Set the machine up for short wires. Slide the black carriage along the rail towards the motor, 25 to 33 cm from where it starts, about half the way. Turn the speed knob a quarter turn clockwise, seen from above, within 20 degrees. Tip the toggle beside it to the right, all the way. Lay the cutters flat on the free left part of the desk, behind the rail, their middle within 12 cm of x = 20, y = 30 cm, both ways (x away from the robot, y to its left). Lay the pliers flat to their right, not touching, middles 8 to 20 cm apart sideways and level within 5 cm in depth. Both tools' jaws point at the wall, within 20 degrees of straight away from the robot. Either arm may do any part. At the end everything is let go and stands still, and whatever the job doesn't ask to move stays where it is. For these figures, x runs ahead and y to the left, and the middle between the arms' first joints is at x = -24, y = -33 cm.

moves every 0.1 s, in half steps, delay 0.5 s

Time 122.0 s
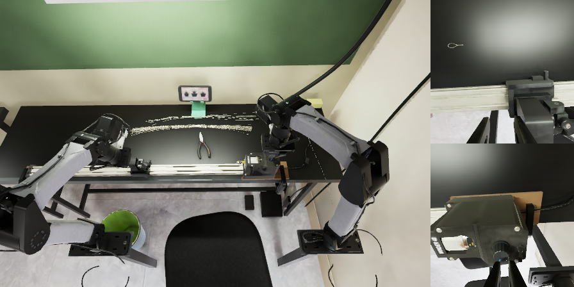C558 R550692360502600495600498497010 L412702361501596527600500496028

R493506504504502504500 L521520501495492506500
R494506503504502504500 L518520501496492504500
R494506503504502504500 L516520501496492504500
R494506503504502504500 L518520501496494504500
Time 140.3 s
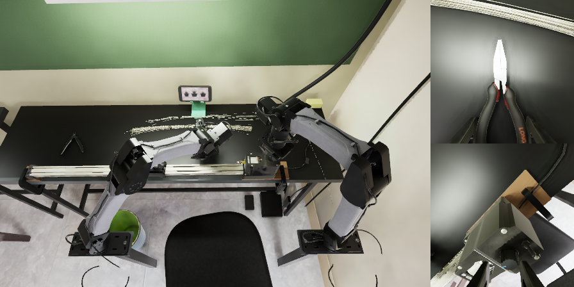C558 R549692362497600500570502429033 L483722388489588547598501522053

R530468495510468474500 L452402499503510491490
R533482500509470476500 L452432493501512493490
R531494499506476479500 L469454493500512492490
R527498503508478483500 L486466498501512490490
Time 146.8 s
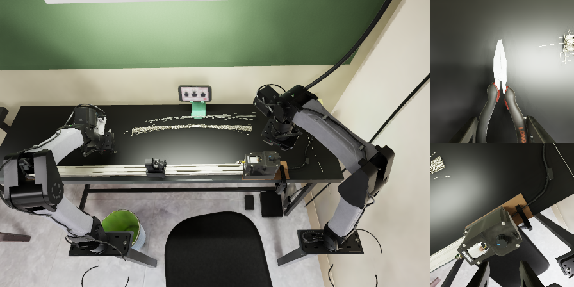C558 R552678364509599510586497450033 L383714386494592539600502509053

L498504528515516492490
L502502527515516492490
L505502527515514492490
L509498525514514494490
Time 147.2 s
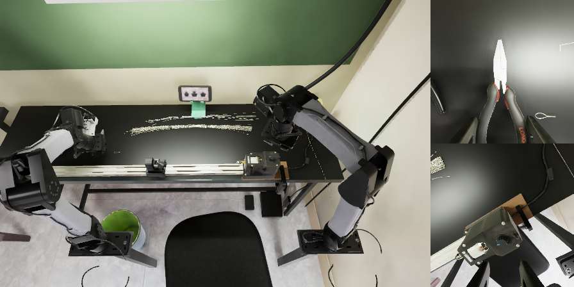C558 R552678364509599510586497450033 L375715386497591540600501505053

L515496525514514494490
L516496526515512492490
L515498525515512492490
L515496522514512494490
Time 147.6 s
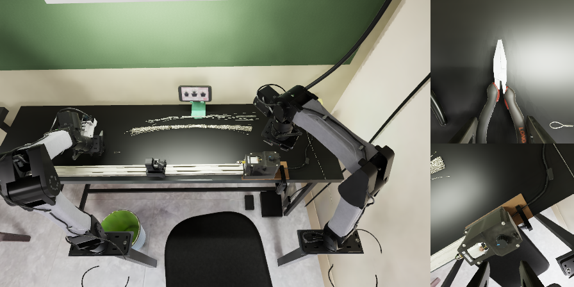C558 R552678364509599510586497450033 L371719387498591541600500504053

L516492523514512494490
L516492523512512492490
L518490522512512492490
L518490522512510492490
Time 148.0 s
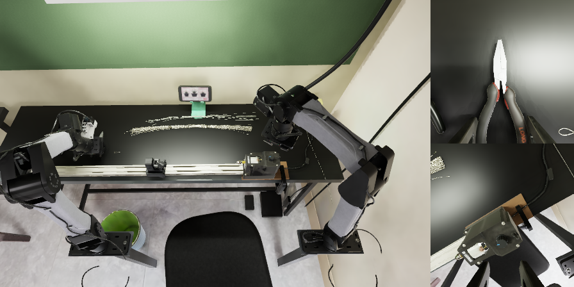C558 R552678364509599510586497450033 L371721387498591541600501503053

L518490522512510492490
L518490522512510492490
L518490522512510492490
L518490522512510492490
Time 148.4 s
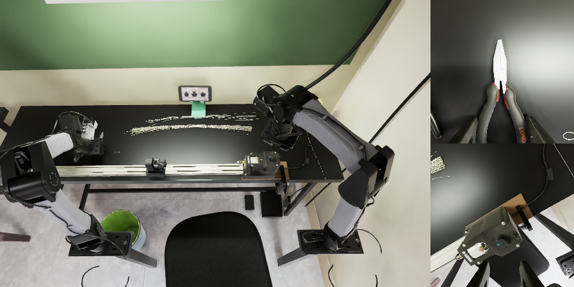C558 R552678364509599510586497450033 L371722387498591542600501503053

L518490522512510492490
L518490519510510493490
L515490514507508496490
L512490508506506497490
L509492505
L507492504
L507492504
L506490503
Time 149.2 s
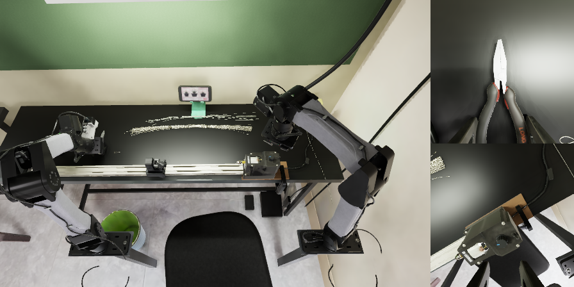C558 R552678364509599510586497450033 L372722389502589546600498500053

L506492503
L506492503
L506492503
L506492503
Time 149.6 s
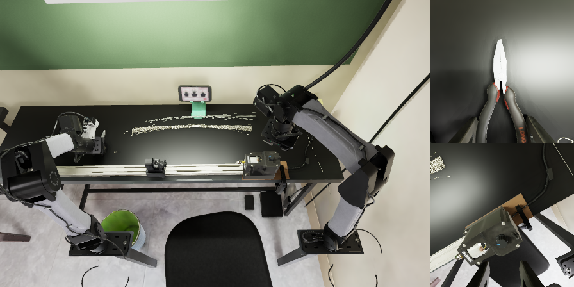C558 R552678364509599510586497450033 L372722390502589546600498499053

L506492503
L506492503
L506492503
L504492501
L504492501500502500520
L504492501500502500520
L503492503500502500514
L501492501
L501492501
L501492501
L501480501
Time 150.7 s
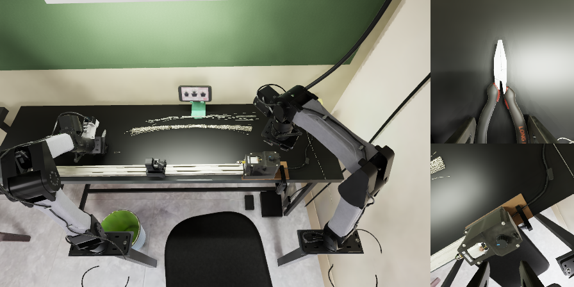C558 R552678364509599510586497450033 L373722390503588547600497499071

L501466501
L501434501
L501404501
L501384499
L504380493
L505400483
L505416477491500497500
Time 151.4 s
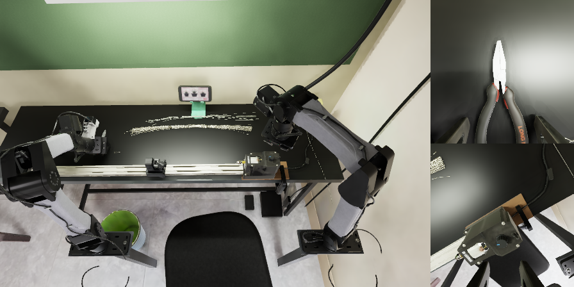C558 R552678364509599510586497450033 L373721390503589546600497498071

L495446476490500496500
L487464479491500497500
L481478479493498499500
L484484482
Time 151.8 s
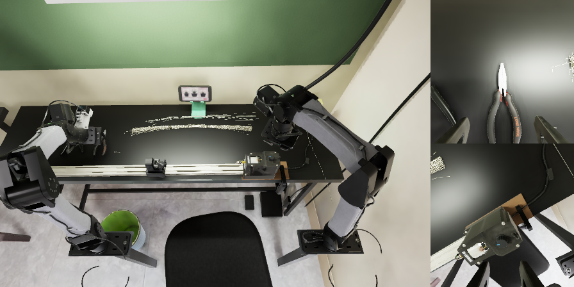C558 R552678364509599510586497450033 L372706393502586550600499498071

L487490488
L487494491
L486498492
L487498493
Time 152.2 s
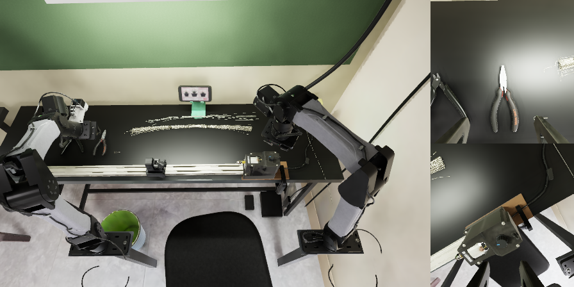C558 R552678364509599510586497450033 L370699393503587548600498498071

L488500495
L490502496
L493502496
L494500497
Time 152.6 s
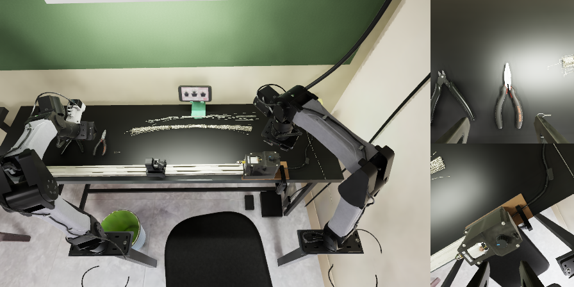C558 R552678364509599510586497450033 L369699392503588548600498498071

L494498497
L494498497
L494498497
L494496497
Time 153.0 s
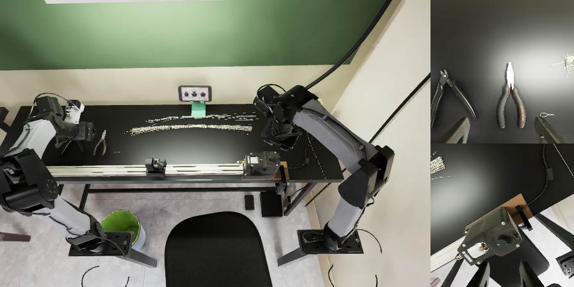C558 R552678364509599510586497450033 L367699392503588548600498498071

L494496497
L496498496
L498500493
L498502493
L498500493
L498500493
